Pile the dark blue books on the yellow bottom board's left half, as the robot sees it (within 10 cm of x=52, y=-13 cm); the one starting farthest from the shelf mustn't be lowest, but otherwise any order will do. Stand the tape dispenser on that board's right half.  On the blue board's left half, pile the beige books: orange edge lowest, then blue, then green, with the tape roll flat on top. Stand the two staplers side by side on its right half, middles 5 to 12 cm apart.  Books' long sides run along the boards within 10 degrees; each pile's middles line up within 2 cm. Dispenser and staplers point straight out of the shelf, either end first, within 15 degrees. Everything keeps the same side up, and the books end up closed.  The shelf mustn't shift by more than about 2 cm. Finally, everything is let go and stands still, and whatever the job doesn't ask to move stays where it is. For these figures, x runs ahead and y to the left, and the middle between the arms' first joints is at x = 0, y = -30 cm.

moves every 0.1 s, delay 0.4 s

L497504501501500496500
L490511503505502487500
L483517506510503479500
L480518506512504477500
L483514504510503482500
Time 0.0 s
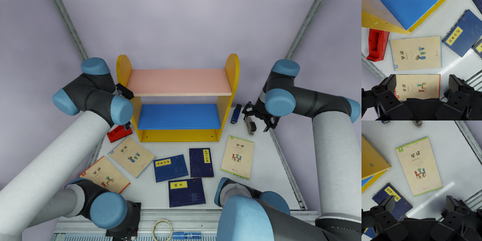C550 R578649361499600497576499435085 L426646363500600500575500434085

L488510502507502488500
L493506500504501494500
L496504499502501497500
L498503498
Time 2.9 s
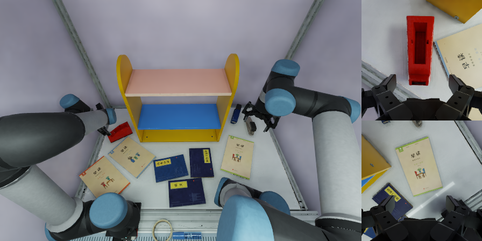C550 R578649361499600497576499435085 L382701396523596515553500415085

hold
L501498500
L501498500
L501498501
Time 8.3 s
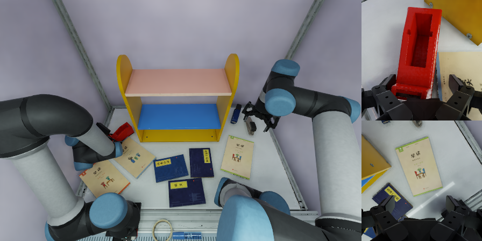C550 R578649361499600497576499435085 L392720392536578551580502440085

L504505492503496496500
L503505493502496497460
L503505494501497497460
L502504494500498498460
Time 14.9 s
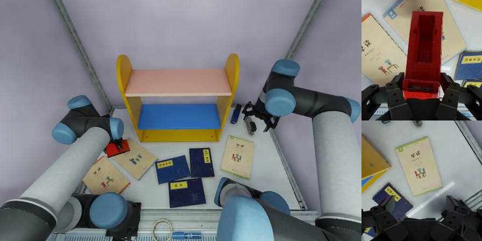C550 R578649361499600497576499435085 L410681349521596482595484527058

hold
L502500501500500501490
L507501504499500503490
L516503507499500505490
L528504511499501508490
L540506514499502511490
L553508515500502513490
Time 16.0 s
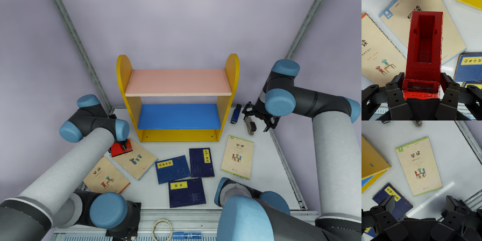C550 R578649361499600497576499435085 L418683351514597480596491526058

L596510499513502515490
L598509491515502513490
L598508484516501510490
L594507478517501507490
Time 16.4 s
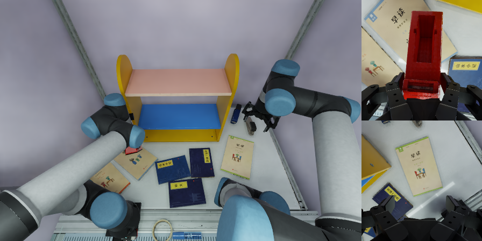C550 R578649361499600497576499435085 L436685354500599483597504524058

L589505473517501505490
L580504470516501502490
L569503470514501501490
L556502473511501500490
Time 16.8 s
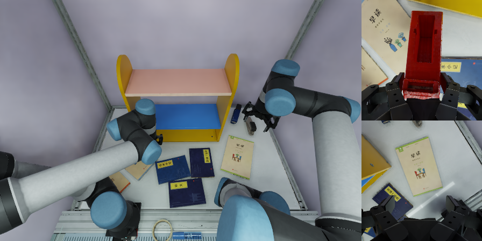C550 R578649361499600497576499435085 L459687352489599495597511524058

L541502479508500499490
L526501486505500499490
L515501492503500499490
L508501496
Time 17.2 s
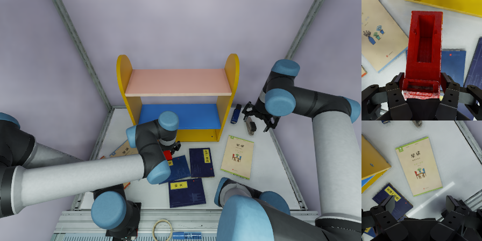C550 R578649361499600497576499435085 L477688345487599508597510524058

L504501498
hold
hold
hold
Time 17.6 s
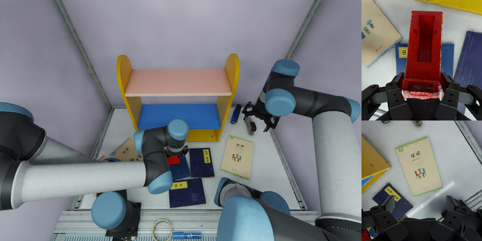C550 R578649361499600497576499435085 L483689342488599512597509524058

L503504503502500501490
L510514511508502502490
L521528520516505504490
L533542529525509505490
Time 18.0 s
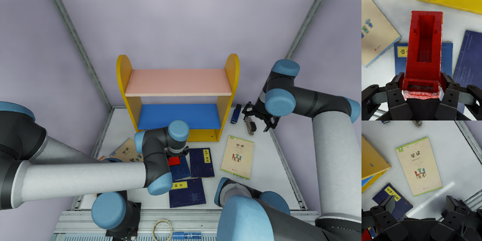C550 R578649361499600497576499435085 L484689341488599512597508524058

L543552535533512505490
L549554536539514504490
L551550532542515502490
L548541526541515499490
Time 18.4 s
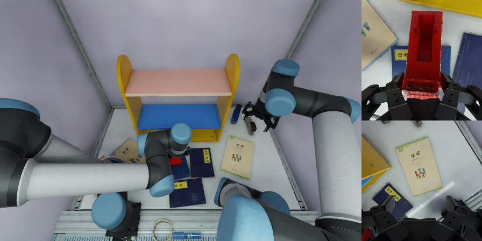C550 R578649361499600497576499435085 L487693345487597520597509522058

L542530518537514498490
L531519511529511497490
L520511506519508498490
L512505503511505498490
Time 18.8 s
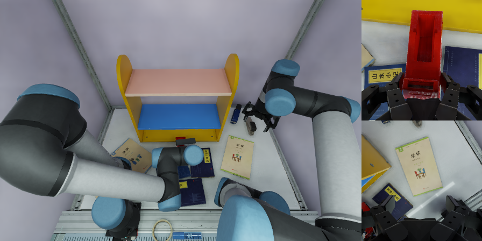C550 R578649361499600497576499435085 L499706353488585552599506513058

L506502502506503499490
L503501501
hold
hold
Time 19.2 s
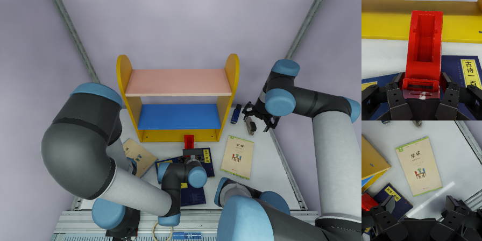C550 R578649361499600497576499435085 L506711356495571570600502505058

hold
hold
hold
hold
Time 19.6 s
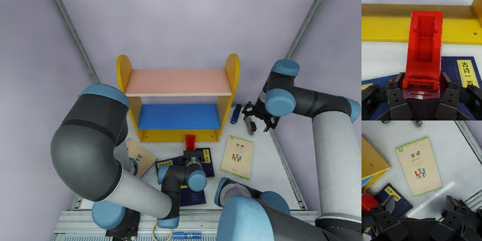C550 R578649361499600497576499435085 L507711356497569572600501504058

L500500506
L501500512
L502501518
L504501522
L505501524
L505500525
L506500525
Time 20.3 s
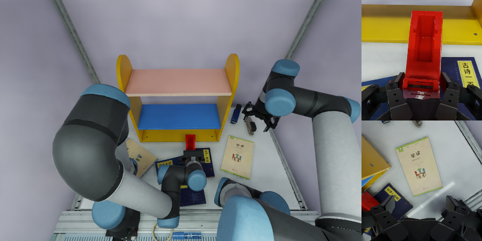C550 R578649361499600497576499435085 L507711357496569572600501504058

L505500520
L505500521
L505500521
L505500523
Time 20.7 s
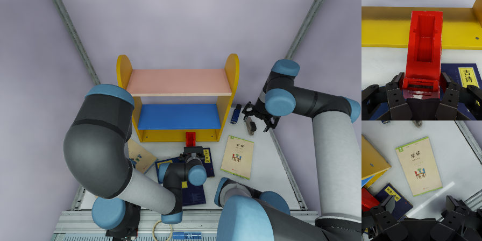C550 R578649361499600497576499435085 L507712363496569572600501504058

L505500524
L506500525
L506500525
L506500525
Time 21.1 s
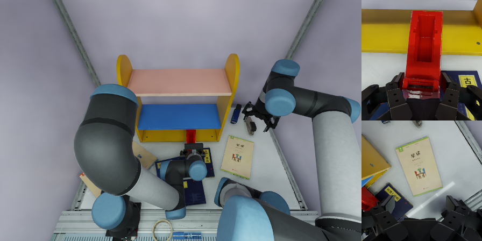C550 R578649361499600497576499435085 L508712368496569572600501504058

L505500521
L505500521
L505500521
L505500523
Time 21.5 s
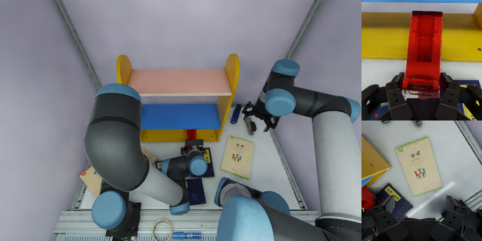C550 R578649361499600497576499435085 L509712373496569572600501504058

L505500524
L505500525
L505501525
L506501526
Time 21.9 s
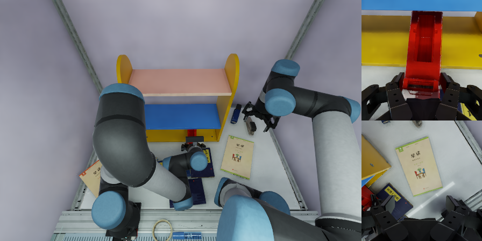C550 R578649361499600497576499435085 L510712378496569572600501504058

L505500521
L504500521
L503499520
L503499520
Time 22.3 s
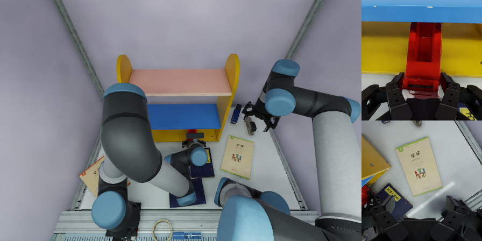C550 R578649361499600497576499435085 L511713384496569572600501504058

L503499520
L502499519
L502499518
L502499516
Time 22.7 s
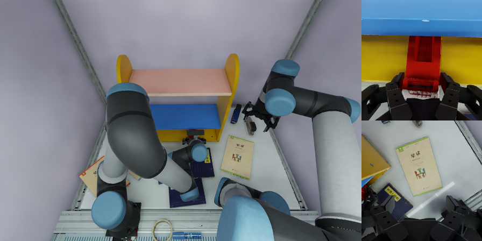C550 R578649361499600497576499435085 L512713389496569572600501504058

L502499515
L502499514
L502499512
L502499511
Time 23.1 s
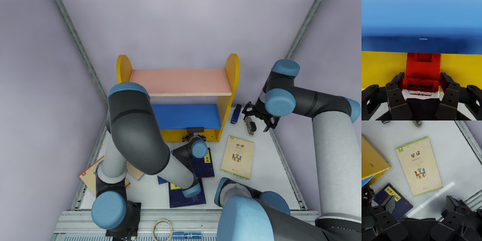C550 R578649361499600497576499435085 L512713393496569572600501504058

L502499510
L502499509
L502499509
L502499507
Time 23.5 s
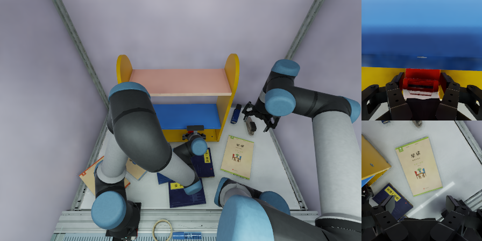C550 R578649361499600497576499435085 L512713396496569572600501504058

L502500506
L502501506
L502501505
L502502505
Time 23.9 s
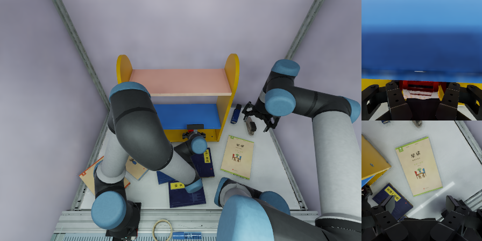C550 R578649361499600497576499435085 L512713397496569572600501504058

L502502505
L502502505
L502502505
L501502505
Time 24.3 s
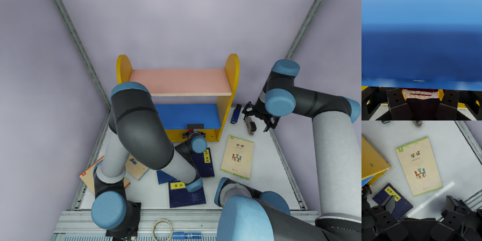C550 R578649361499600497576499435085 L512713398496569572600501504058

L501502504
L501502504
L502501504
L502501504
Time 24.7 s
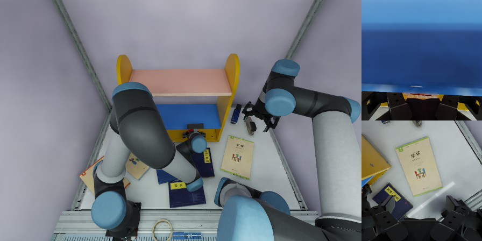C550 R578649361499600497576499435085 L512714399496569572600501504058

L502501504
L502500503500500499520
L502500503500500499520
L501499502500500499520
